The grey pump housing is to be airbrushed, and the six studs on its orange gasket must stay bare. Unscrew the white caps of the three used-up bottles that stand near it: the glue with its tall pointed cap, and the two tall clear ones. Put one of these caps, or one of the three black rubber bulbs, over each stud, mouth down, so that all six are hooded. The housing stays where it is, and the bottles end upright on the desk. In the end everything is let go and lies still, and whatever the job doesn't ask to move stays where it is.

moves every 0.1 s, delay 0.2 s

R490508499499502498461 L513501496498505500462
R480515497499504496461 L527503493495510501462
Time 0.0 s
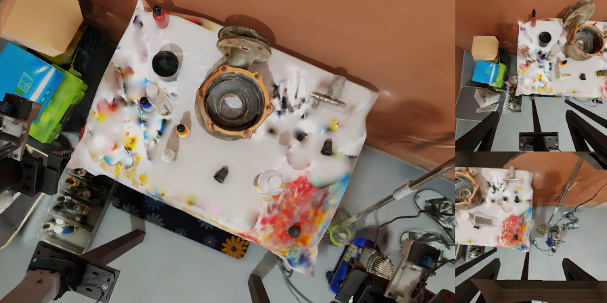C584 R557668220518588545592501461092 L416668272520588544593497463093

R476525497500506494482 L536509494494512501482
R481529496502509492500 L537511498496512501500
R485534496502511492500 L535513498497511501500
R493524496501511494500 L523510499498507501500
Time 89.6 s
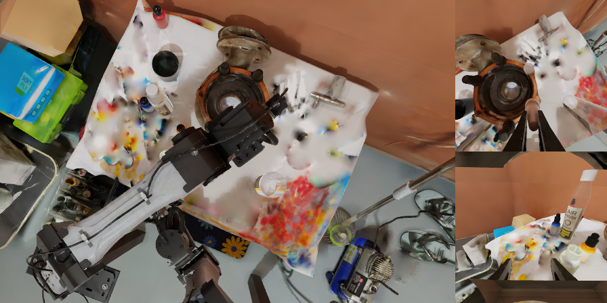C584 R444726262451512587587503549058 L507701285536587533559506420016

L501503495
L502501496
L502501495
L502501496
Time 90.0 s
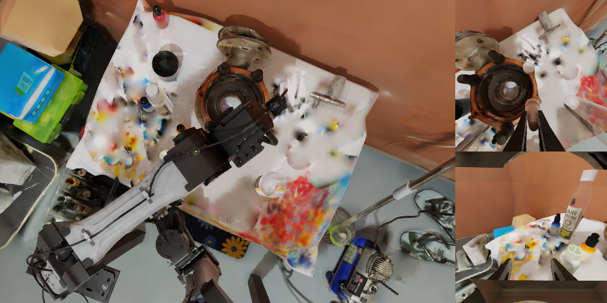C584 R444726262451512587587503549058 L507703285536588532559506420016

L501501496
L501499498
L500498499
L500497499
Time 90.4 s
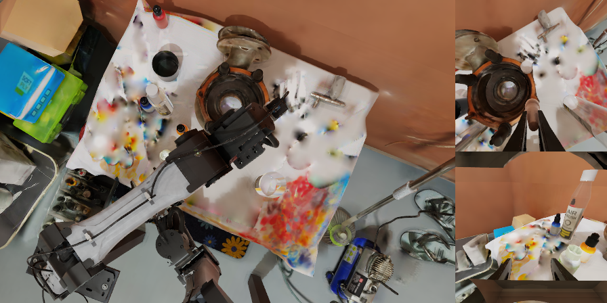C584 R444726262451512587587503549058 L507704284536588532559505420016

L500497500
L500497500
L500497500
L500497500
L500497500
L500497500
L500497500
L500497500
L500497500
L500497500
L500497500
L500497500
L500497500
L500497500
L500497500
L500497500
L500500500
L500502500
L499505500
L498509499
L498511498
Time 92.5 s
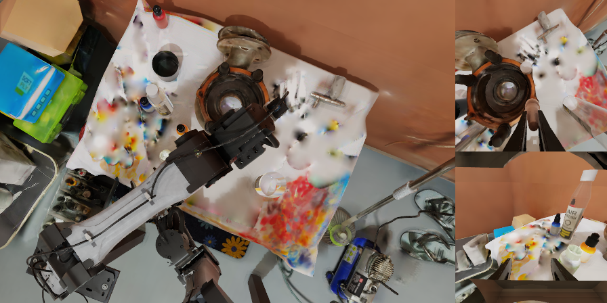C584 R444726262451512587587503549058 L508704284536587532560505420016

L498512498
L498508499
L499508499
L499508500
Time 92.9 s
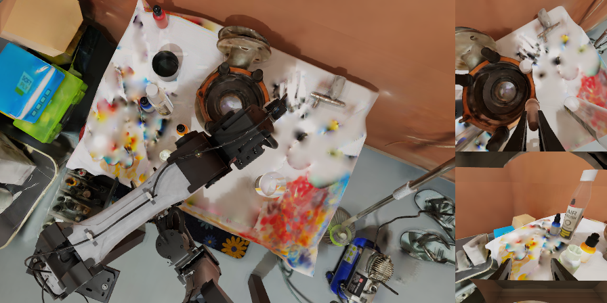C584 R444726262451512587587503549058 L508707284536587532560505420016

L499509499
L498507499
L499505499
L499504499
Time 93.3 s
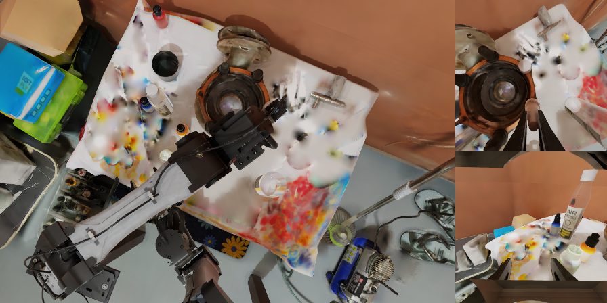C584 R444726262451512587587503549058 L508708284536587532560505420016

L499504499
L499504499
L499504499
L499503499
hold
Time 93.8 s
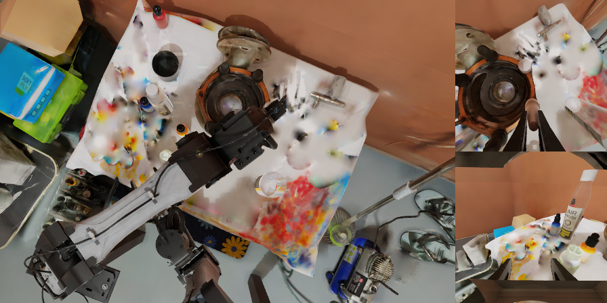C584 R444726262451512587587503549058 L508709284536587532560505420016

hold
hold
L500501500499501500521
L500501500499501500521
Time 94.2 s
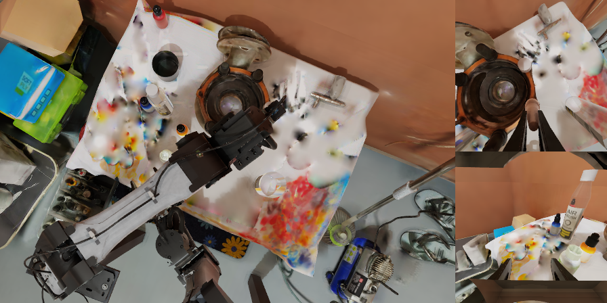C584 R444726262451512587587503549058 L507709284536588532559505420016

L500501500499500500511
hold
hold
hold
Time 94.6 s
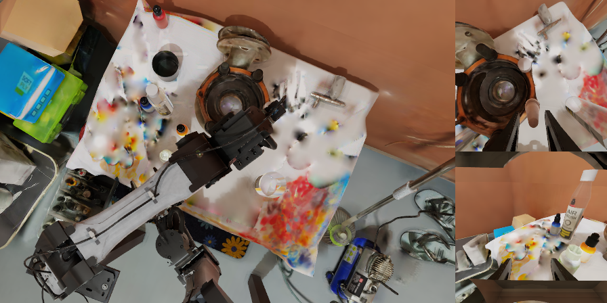C584 R444726262451512587587503549058 L507709284536588532559505420036

L499488499
L498476497
L494459500501505500500
L491449503502509500500
L482455507502513501509
L473465514502515501509
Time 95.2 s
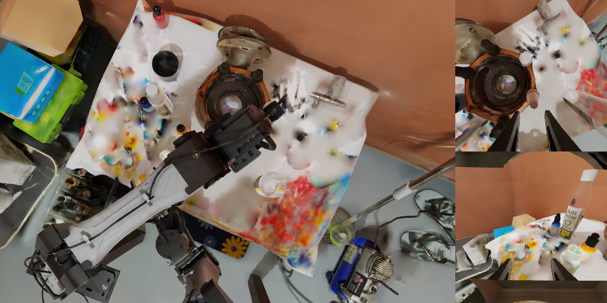C584 R444726262451512587587503549058 L504703282532590529558505419036

L467475516501515502500
L466478516501516501500
L467478514502517500500
L468477513502518499500
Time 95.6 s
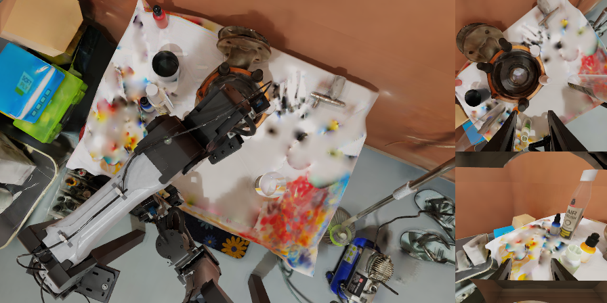C584 R444726262451512587587503549058 L494695285531592523549506413044

L467479513502517499500
L467481514502517498500
L467483513501516498500
L467485514502516497500
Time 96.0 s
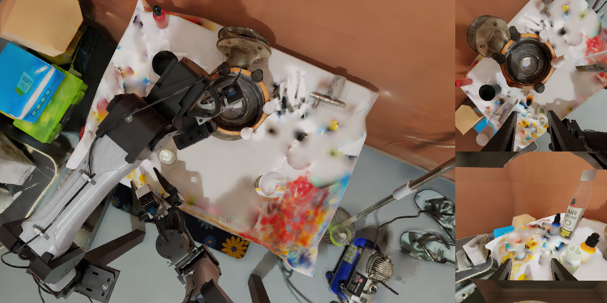C584 R444726262451512587587503549058 L481692290531594518537505407044

L467486515503516496500
L468488514502516496500
L480489508502513496500
L487491509503511495500
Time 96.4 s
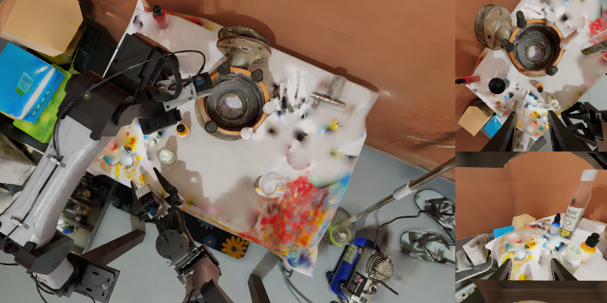C584 R444726262451512587587503549058 L468690295532594512527504404044

L488497508502510495500
L487498508502509495500
L485500508501508496500
L489501505500507497500
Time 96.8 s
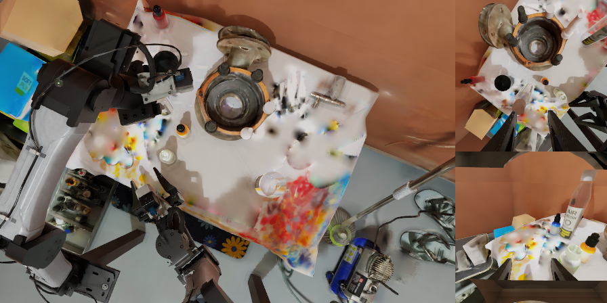C584 R444726262451512587587503549058 L461688299535593511519505402044

L494504503500507497500
L497506502500507497500
L498509503499506497500
L497509504499505497500
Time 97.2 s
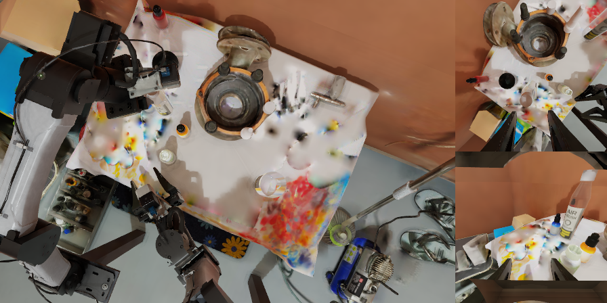C584 R444726262451512587587503549058 L457688301537592511515506401044

L497509504499505497500
L498510504499505498500
L500508502499504498500
L501507502499503498500
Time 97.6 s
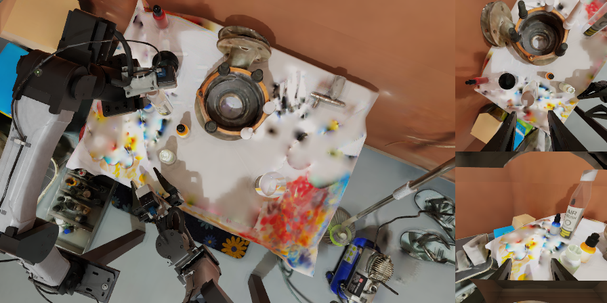C584 R444726262451512587587503549058 L456690301539592510511506401044

L501507501498502498500
L501506502498501498500
L501506502
L501506502
